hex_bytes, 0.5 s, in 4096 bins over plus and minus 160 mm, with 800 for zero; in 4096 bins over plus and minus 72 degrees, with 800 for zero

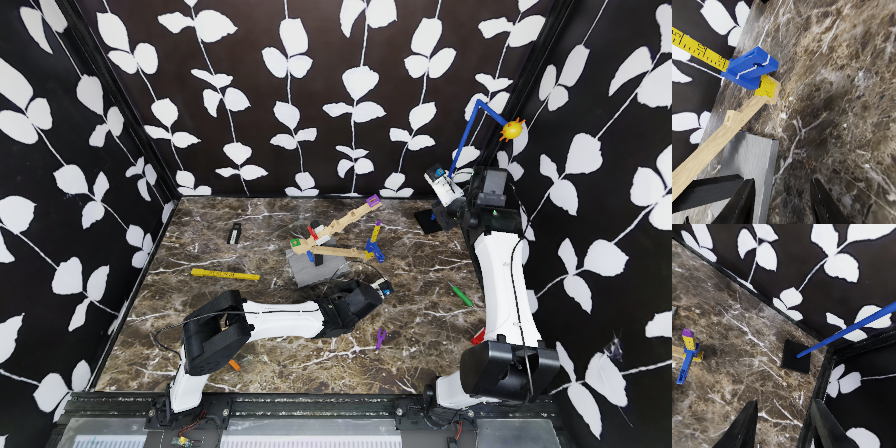R 277 566 539, -12 60 79, 82 -38 42, 39. L 70 804 425, 24 56 80, 42 68 -60, 39. Camera 892, 1 77 64, 100 -1 0

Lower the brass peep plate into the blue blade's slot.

8008008008008008009392C97E84C76C361755096F
